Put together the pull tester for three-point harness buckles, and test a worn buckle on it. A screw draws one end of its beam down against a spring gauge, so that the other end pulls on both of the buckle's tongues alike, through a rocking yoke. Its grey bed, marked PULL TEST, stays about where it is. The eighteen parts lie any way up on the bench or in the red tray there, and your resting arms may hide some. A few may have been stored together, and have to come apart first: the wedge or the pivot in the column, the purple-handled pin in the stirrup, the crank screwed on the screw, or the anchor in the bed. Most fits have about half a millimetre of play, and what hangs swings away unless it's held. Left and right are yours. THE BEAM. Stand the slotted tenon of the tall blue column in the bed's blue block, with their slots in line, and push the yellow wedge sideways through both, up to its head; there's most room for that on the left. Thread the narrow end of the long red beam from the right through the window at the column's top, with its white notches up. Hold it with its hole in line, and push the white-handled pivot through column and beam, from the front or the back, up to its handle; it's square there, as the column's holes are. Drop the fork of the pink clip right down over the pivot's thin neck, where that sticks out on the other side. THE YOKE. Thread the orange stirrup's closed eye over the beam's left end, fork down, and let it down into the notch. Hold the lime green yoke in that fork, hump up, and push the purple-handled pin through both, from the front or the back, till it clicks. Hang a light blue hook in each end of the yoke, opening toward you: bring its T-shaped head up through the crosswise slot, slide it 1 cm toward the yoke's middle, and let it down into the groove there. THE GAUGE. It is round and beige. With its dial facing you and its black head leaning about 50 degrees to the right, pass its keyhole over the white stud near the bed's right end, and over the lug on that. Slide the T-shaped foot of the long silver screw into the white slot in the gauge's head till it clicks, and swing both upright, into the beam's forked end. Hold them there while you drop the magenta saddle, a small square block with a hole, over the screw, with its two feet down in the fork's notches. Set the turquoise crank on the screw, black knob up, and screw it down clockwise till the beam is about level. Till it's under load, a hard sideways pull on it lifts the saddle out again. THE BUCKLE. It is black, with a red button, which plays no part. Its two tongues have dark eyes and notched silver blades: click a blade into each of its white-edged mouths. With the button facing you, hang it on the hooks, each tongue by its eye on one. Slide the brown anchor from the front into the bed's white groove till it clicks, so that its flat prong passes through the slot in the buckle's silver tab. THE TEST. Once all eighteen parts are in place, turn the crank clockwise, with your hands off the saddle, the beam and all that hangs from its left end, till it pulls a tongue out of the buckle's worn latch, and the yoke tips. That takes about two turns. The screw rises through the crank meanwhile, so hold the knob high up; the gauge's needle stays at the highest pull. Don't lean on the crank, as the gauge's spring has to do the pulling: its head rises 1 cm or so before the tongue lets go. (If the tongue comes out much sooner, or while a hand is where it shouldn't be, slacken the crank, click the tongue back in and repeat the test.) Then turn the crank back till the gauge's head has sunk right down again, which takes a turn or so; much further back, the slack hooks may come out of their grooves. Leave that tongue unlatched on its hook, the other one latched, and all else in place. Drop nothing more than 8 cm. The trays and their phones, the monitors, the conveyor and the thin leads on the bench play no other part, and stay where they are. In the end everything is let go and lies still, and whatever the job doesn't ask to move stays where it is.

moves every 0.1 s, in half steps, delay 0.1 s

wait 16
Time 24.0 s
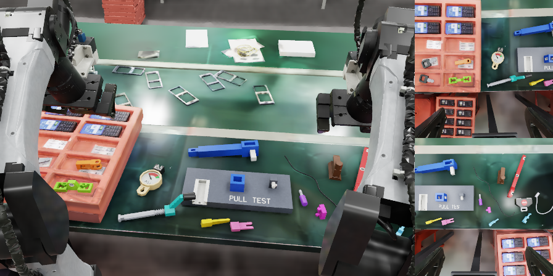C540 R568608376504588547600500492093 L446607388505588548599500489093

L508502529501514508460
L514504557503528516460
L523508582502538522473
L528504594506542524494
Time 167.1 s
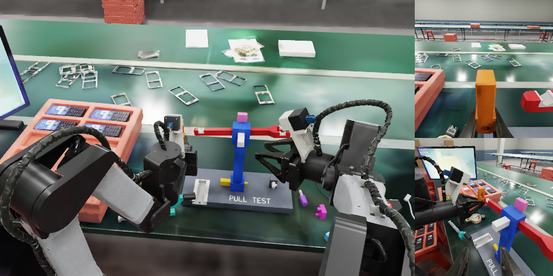C540 R531626382419517557558499582037 L489643411511509599599497489018

L512470499517494489490
L508466501517494489490
L506464500517496491490
L506464502515498491490
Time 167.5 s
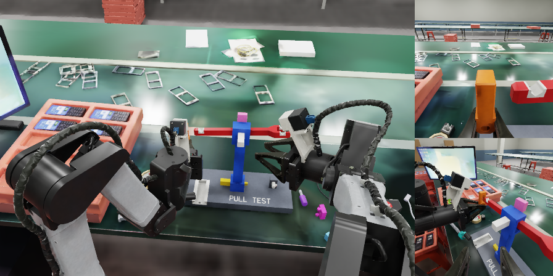C540 R531626382419517557558499582037 L491645411510508599599498490018

L510468503515500491490
L512472503513500491490
L514472503513500493490
L510464503515498491490
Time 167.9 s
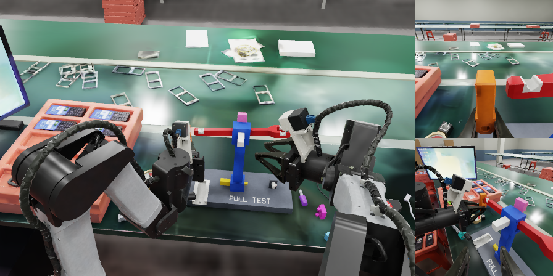C540 R531626382419517557558499582037 L493646410511510599599499489018

L506458504515498489490
L502456506515498489490
L502456506515498489490
L502456506515498489490
L502456506515498489490
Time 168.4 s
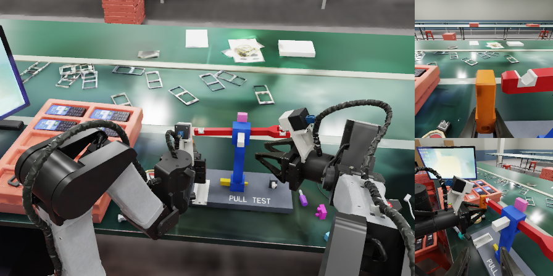C540 R531626382419517557558500582037 L493646410511509599599498489018

L502460506515498491490
L500468504513498493490
L498478502508498495490
L498490500
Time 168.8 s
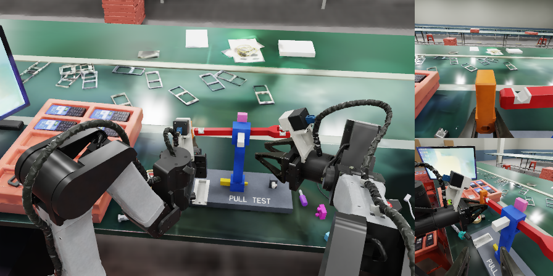C540 R531626382420517557558499582037 L493642411511503599599495490018

hold
hold
hold
hold
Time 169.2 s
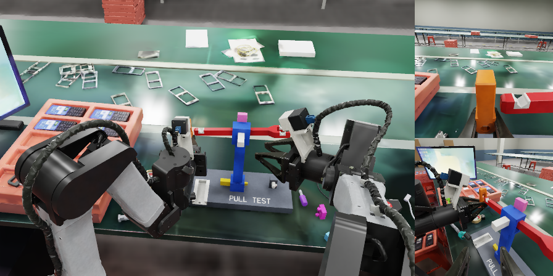C540 R531626382420517557558499582037 L493641411510502599599495490018

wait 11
L502502500
L504500500
L508500499
L510498499
L506498500
hold
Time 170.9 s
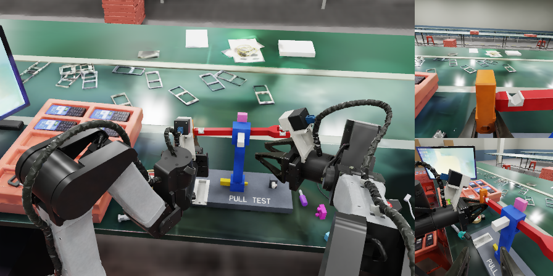C540 R531626382420517557558499582037 L495641410511502599599495489018

hold
L500500502
hold
hold
hold
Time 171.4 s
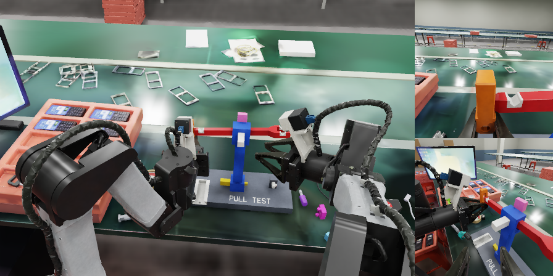C540 R531626382420517557558499582037 L495641411510502599599495490018

L502502500
L504502500
L504502500
L506502500
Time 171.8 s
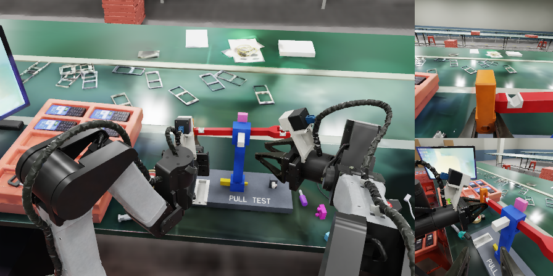C540 R531626382420517557558499582037 L495641411510502599599495490018

L504502500
L504500498
L504500498
L506500500
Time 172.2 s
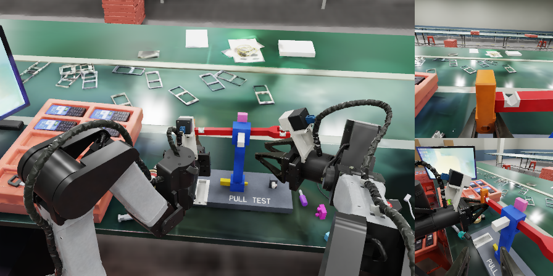C540 R531626382420517557558499582037 L496641411510502599599495490018

L506500500
L506500500
L504500498
L504498500
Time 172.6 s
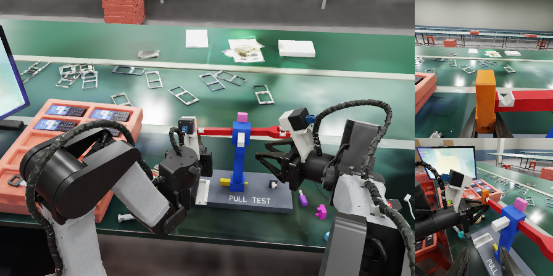C540 R531626382420517557558499582037 L497641410511502599599495489018

L504500500
L504500500
L506502498
L506500498
